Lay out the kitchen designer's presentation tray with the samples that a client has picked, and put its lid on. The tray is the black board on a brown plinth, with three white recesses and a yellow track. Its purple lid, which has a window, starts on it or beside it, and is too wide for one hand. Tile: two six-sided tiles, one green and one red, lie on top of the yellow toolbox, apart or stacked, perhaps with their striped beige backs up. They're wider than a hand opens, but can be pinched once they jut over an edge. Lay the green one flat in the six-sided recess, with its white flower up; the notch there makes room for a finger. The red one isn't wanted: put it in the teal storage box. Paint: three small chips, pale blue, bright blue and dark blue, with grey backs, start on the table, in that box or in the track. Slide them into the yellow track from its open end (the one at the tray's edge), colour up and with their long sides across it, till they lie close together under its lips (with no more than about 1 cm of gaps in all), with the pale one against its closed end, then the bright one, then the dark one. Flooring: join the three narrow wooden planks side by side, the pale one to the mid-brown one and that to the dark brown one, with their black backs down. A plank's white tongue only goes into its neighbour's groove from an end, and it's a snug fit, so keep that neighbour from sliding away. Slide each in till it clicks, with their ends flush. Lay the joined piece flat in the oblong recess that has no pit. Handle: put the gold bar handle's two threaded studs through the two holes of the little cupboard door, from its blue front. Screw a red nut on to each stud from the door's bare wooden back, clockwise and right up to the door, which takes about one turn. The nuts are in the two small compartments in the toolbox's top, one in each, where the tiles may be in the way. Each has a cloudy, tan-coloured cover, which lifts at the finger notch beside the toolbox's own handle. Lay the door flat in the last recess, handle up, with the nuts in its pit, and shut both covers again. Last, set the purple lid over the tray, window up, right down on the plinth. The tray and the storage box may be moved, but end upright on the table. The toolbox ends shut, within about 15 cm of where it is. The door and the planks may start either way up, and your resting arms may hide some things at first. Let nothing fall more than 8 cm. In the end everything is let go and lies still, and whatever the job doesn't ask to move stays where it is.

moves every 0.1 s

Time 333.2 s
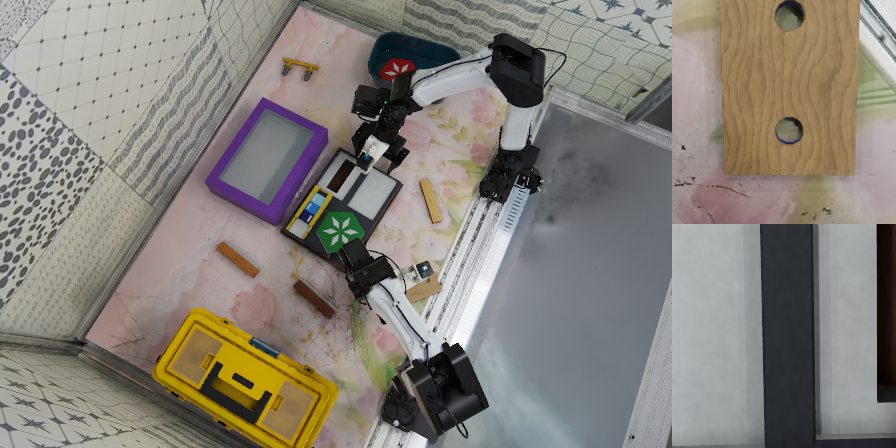C572 R520788385480593468415500553087 L527780302531594514538501407086

R476503469495500502500
R475502469495500502500
R473500469495500503500
R476499477495499504500
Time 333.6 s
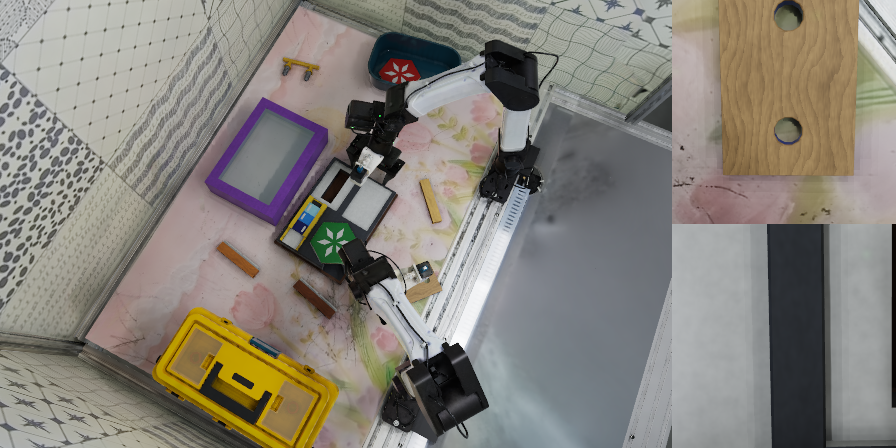C572 R517789378482593467415502553087 L528780302531594514538501407086

R480499484495499504500
R483499490496499504500
R484499491496499504500
R484499491496499504500
